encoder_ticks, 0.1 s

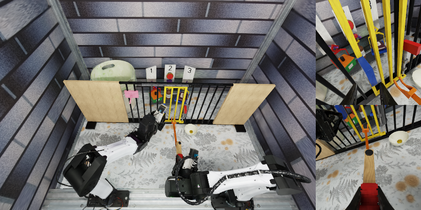R joints 92 81 51 -46 64 98, 147 -44 159, 89 13 -44, -5 -93 -37, 23. L joints -40 85 45 28 -14 11, 380 43 210, 88 -42 -21, -47 -85 -25, 34. Camera -128 70 886, 64 -1 -77, 0 -100 1
3089,2967,2629,1523,2772,3168,23,1599,3018,2560,2370,1893,2178,34

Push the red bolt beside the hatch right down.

3089,2971,2633,1516,2771,3171,0,1535,3015,2635,2182,1920,2163,0
